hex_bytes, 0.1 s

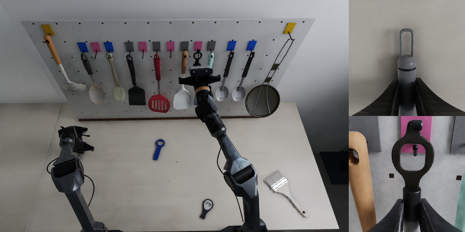R 102 719 706, -10 7 99, 100 0 10, 16. L -470 1167 531, -5 100 7, 99 6 -15, 16. Camera 1181, 1 84 54, 100 -1 0

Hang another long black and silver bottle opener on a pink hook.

800800800800800800FFF8007FC803800800800FFF
